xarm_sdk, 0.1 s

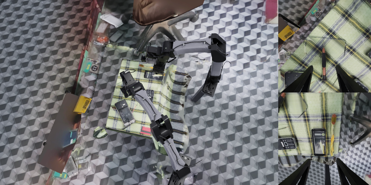R 357 -209 96, 13 4 -99, 19 -98 -2, 68. L 471 -29 44, 30 -22 -93, -59 -81 0, 60. Camera 249 327 1296, 12 -27 -95, -92 -40 0
right.set_servo_cartesian([357.1, -209.3, 96.0, -178.9, -7.9, 10.9])
right.set_gripper_position(625)
left.set_servo_cartesian([471.1, -29.3, 43.7, -180.0, -21.6, -35.9])
left.set_gripper_position(551)

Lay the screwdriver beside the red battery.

right.set_servo_cartesian([357.0, -209.4, 95.9, -178.9, -7.9, 10.9])
right.set_gripper_position(628)
left.set_servo_cartesian([472.8, -26.4, 40.8, -179.9, -20.6, -34.5])
left.set_gripper_position(292)
